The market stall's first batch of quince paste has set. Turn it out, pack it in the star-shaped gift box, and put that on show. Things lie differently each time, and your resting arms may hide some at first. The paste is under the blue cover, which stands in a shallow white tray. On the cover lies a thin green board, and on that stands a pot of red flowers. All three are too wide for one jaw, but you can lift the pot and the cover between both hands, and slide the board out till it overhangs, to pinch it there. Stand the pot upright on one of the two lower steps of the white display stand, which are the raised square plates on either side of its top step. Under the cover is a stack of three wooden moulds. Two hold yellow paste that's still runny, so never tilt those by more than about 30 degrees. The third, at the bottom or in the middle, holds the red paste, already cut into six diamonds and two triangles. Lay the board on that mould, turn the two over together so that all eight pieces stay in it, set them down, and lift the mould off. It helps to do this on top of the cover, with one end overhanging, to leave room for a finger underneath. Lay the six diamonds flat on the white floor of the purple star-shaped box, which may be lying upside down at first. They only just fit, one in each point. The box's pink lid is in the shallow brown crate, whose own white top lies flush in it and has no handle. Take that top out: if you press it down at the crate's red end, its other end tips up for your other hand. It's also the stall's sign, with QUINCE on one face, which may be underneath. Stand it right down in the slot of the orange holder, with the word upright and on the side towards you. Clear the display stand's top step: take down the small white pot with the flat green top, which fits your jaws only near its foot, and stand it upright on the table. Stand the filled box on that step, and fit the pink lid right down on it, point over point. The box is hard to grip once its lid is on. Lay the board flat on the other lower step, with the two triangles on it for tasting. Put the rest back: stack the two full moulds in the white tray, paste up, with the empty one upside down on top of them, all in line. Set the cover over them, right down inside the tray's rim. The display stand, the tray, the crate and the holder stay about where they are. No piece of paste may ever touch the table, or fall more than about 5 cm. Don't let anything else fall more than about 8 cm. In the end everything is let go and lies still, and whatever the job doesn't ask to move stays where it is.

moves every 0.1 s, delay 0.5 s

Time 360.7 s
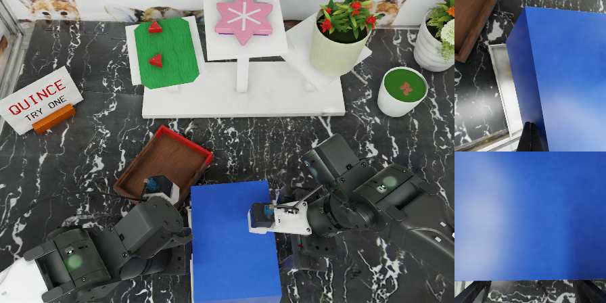C563 R516681293446584492493505600087 L479681291545584529589455492000

R477484507506496513500 L517478514509498488500
R477484507506496513500 L517478514509499488500
R477484507506496513500 L517478514509499487500
R477484507506496513500 L517478514509499487500
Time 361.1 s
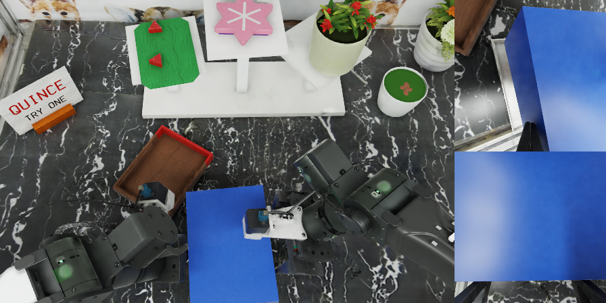C563 R514681291447584491491505599087 L477680289545584529589455492000

R477484507506496513500 L517478514509499487500
R477484507506496513500 L517478514509499487500
R477485509507496513500 L516479516510499488500
R476486512508497513500 L516479518511499488500
R476487514509497514500 L515481520512499489500
R476488516509497514500 L515482522513500489500
R476488516509497513500 L515481522513500489500
R477489516509498513500 L515482523513500489500
R479492516509498512500 L515482523513500489500
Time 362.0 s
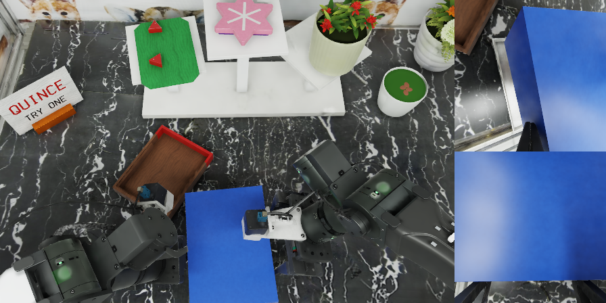C563 R514681291447584491491505599087 L477681289545584530589455492000

R480492515508498511500 L516481522512500489500
R480489513507498511500 L517479520512500489500
R480487512507497511500 L517479519511500489500
R481487512506497511500 L517478519511500488500
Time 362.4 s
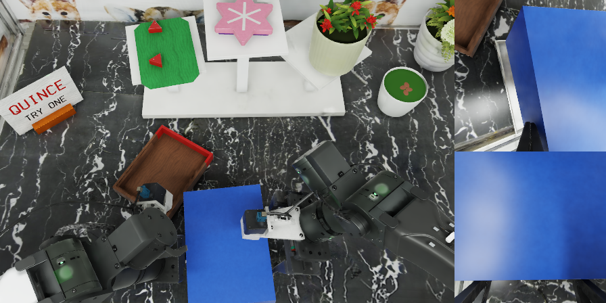C563 R513682292446584493491503600087 L476682290544584531590456492000

R481487512506497511500 L517478518511500488500
R481488511506497511500 L517478518511500488500
R481488511506497511500 L517479517511500488500
R480488511506497511500 L517479517511500488500
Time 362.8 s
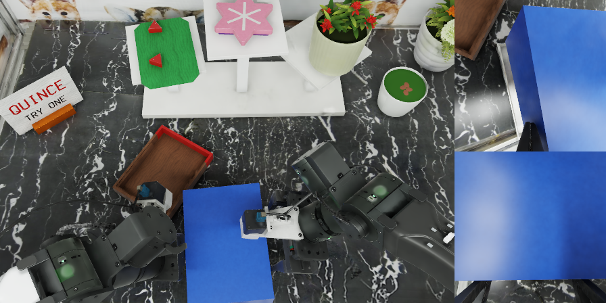C563 R513683293445583494491501600087 L476683291543584532590457491000

R480487512507497511500 L517479518511500488500
R480487513508497512500 L518479519511501488500
R480490514508498513500 L519481520512501488500
R480493514508498513500 L521484521512501488500
R480498514508498512500 L521489521512501488500
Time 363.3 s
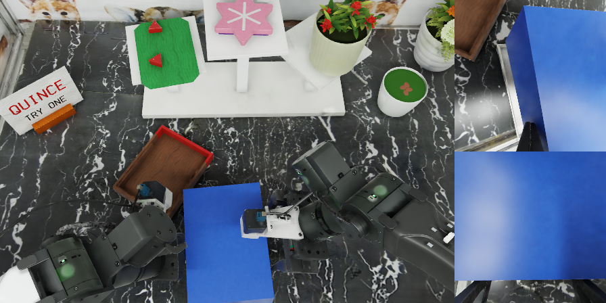C563 R513683293445583495491501600087 L476683291544584532590457491000

R479500514507497512500 L521491520512501487500
R478497514507497512500 L520487520512500487500
R478497514507497512500 L520486520512500487500
R478497514507497512500 L520485520512500487500
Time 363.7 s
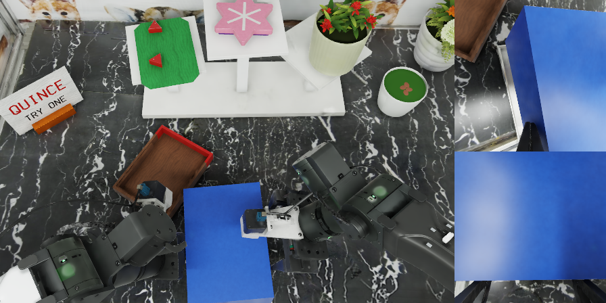C563 R513684294445583495492500600087 L476683291544584533590457491000

R478497514507497512500 L520486519512500487500
R478495513507497512500 L520484519511500487500
R479494513507497512500 L520483519511500487500
R479494512506497511500 L519483518511500487500
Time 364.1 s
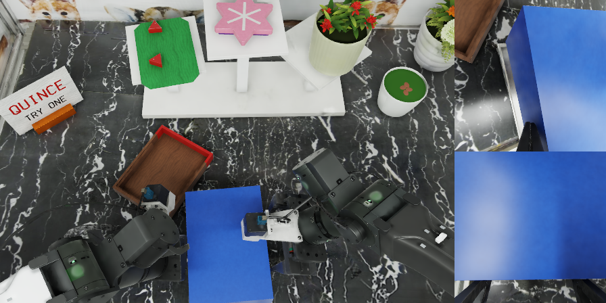C563 R513688294445583496492500600087 L476688292543584532590458490000

R480494511506497511500 L519484518511500487500
R480493511506497511500 L518483517511500488500
R480491511506497511500 L518480517510500488500
R480489511506497511500 L518478517510500488500
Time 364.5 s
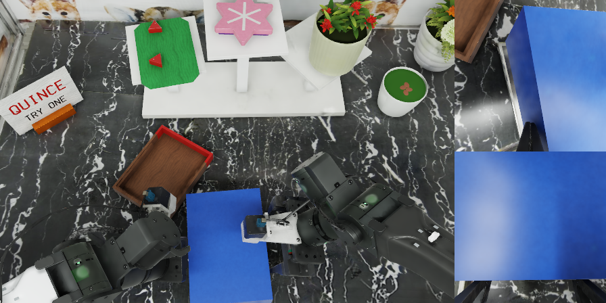C563 R513691294444583496492500600087 L476691292543584533590458490000

R480488511506497511500 L518478517510500488500
R480488511506497511500 L518478517510500488500
R480488511506497511500 L518478517510500488500
R480487511506497511500 L518477517511500488500
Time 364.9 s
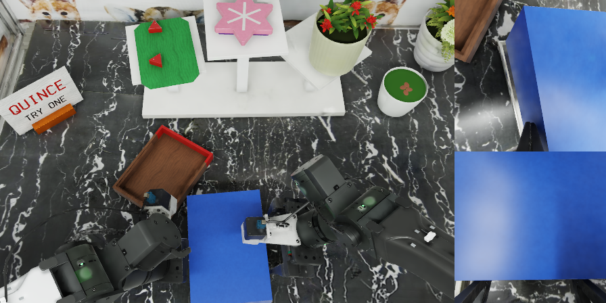C563 R513693294444583496492500600087 L476693292543584533590458490000

R480487511506497511500 L518477517511500488500
R480487511506497511500 L518477517511500488500
R479488511505497511500 L518478517510500488500
R479489511505497511500 L518479517510500488500
R479491512505496512500 L519480517510500488500
R479492512505496512500 L519482517510500488500
R479494512506496513500 L520484517510500488500
R479495511506497513500 L519486517510500488500
R478492511506497513500 L519484516510500488500
R478491511505496513500 L519484516510500488500
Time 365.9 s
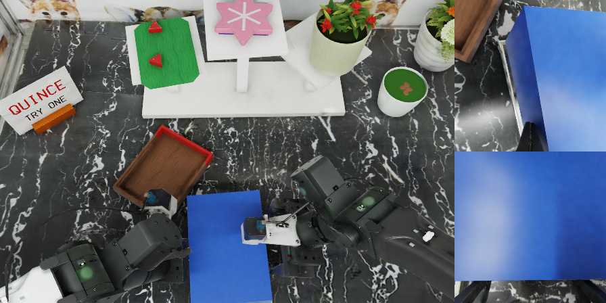C563 R513694294444583496492500600087 L476693292543584533590458490000

R478493511505496512500 L519485516510500488500
R478493511505496512500 L519485516510500488500
R478494510505497512500 L518486516509500489500
R479495510505497512500 L518487515509501489500
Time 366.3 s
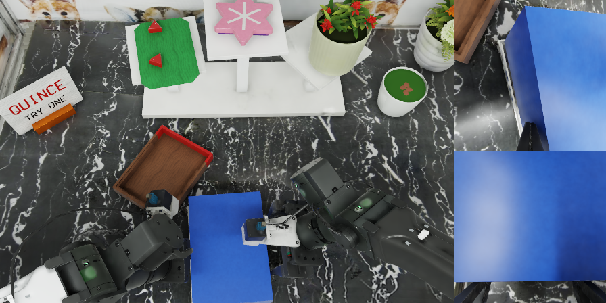C563 R513697294445583496492500600087 L477695292543584533590458490000

R479495510505497511500 L518486514509501489500
R479493510505497511500 L518484514509501488500
R479491510505497511500 L518482514509501488500
R479491510505497511500 L518482514509501488500
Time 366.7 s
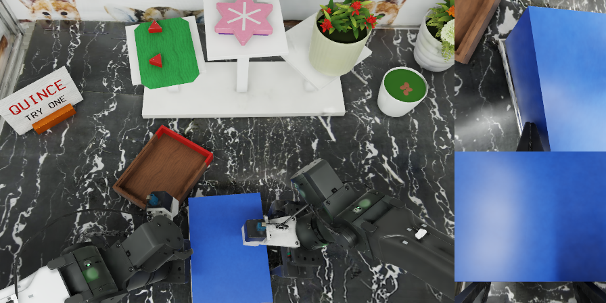C563 R513698294444583496492500600087 L477697292543584533590458490000

R479491510505497511500 L518482514509501488500
R479491510505497511500 L518481514509501488500
R479491510505497511500 L518481514508501489500
R480491510505497511500 L518481514508501489500
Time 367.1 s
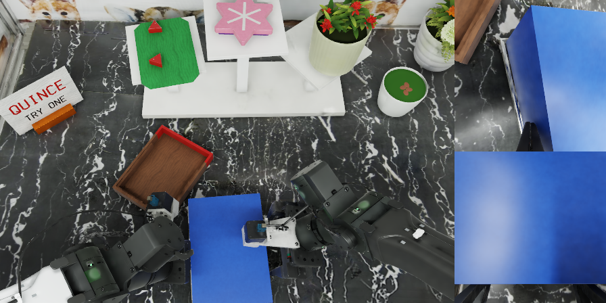C563 R513699294444583495492500600087 L477698292542584533590458490000

R479488510505497511500 L518480513508501489500
R479485509505497511500 L517479512508501489500
R480484508505497511500 L517477512508501489500
R480482508505497511500 L517476511508500489500
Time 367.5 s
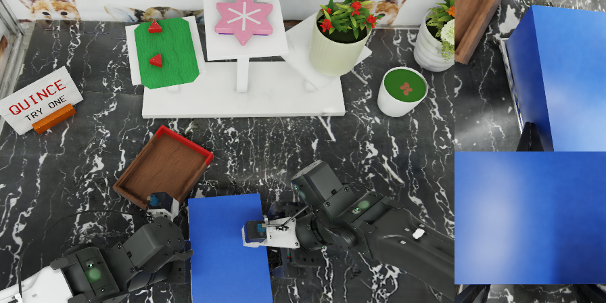C563 R513699294444583495492500600087 L477698292543584533590458490000

R480482506506497511500 L517475510508500489500
R480482505506497511500 L517475508508500489500
R481485504505497510500 L517476508508500489500
R481488505505497510500 L518478509508500489500
R481488507505498510500 L518478511508500488500
R482489507505498510500 L518480511508500488500
R482490507505497510500 L517482511507500488500
R482490507505497510500 L517481511507500488500
R482490506505497510500 L517481511507500488500
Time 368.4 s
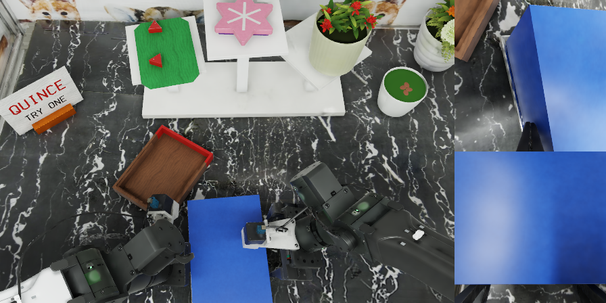C563 R513699294444583495491500600087 L477698292542584534591459490000

R482489506505497510500 L518481511507500488500
R482489506505497510500 L518481511507500488500
R482489506504497510500 L518481511507500488500
R482489506504497510500 L518481511507500488500
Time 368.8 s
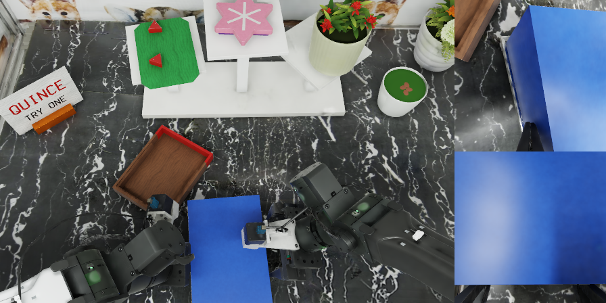C563 R513699294444582495491500600087 L476698292542584534591459490000

R482489506504497510500 L518481511507500488500
R482489506504497510500 L518481511507500488500
R489493506504499507500 L509487509506499492500
R495497505503500504500 L500494507504498496500
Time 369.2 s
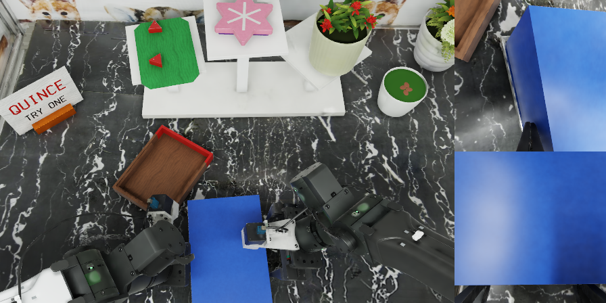C563 R513700294443582495491500600087 L476698292542584534591459490000

R500499505503500502500 L494497506504498498500
R505500505502501500500 L489499505503497500500
R509500505 L484499504503497500500
R514501505 L480500503503498501500
R517489505 L477491500503498502500
R520479504 L474484497502497505500
R526471503 L466479493501497507500
R531465504 L460474494501496507500
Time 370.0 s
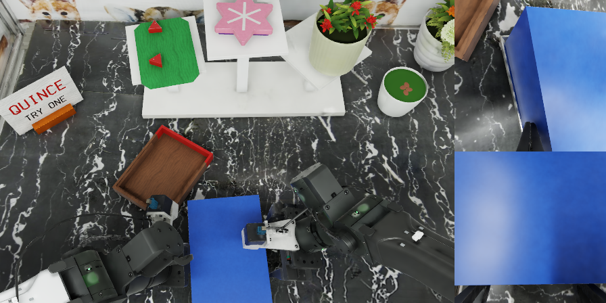C563 R513700294443582496491499600087 L476698291543584534590458489000

R541467502 L450474492501496508540
R548470498499499497500 L443478488499497509540
R551472495498498496500 L440480484498498511540
R551471492498497496500 L441481480497499511540
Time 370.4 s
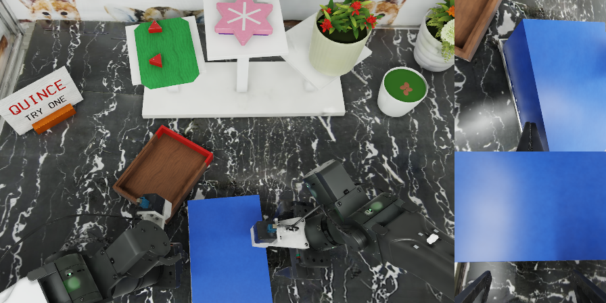C563 R517696294442581497492498600087 L475692290548581535588453488000

R535480490497496497500 L456492481497501510540
R520491487497495497500 L471505483496502510526
R508499486496495498500 L482513486495503509510
R505500491497497498500 L486511491497501508500
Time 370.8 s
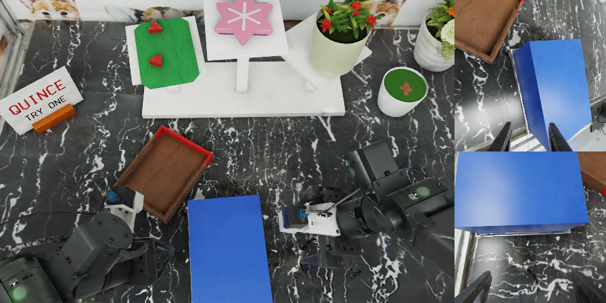C563 R530683298441580502496494600087 L463677290549578540586451489046

R505500495498499498500 L487508495499499506500
R505500498 L488507497499498506500
R504500499 L489505499500498505500
R503500501 L491504500500498504500
